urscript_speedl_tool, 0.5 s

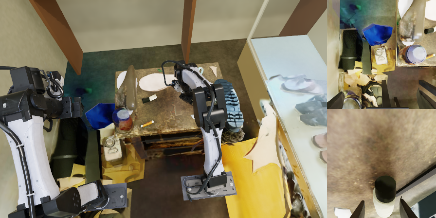R 138 865 517, 33 94 3, 60 -23 77, 43. L -346 588 320, -4 89 45, 100 -1 9, 92. Camera 896, -2 88 48, 100 2 0

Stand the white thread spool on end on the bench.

speedl(in_tool([0.006, -0.004, 0.026, 0.00, 0.00, 0.00]), a=5) # right
rq_move(134) # right
speedl(in_tool([0.000, 0.000, 0.000, 0.00, 0.00, 0.00]), a=5) # left
rq_move(0) # left
